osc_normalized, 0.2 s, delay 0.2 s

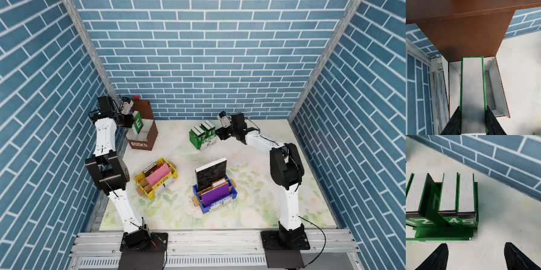R 549 -57 138, 65 46 -61, 59 -81 1, 61. L 538 433 232, 70 -14 -70, -24 -97 -4, 26. Camera -130 60 895, 65 -1 -76, -1 -100 1

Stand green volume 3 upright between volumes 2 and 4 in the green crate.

[-0.040, -0.257, 0.165, 0.004, -0.042, -0.123, -0.30, 0.038, -0.313, 0.082, -0.027, -0.181, -0.315, 1.00]
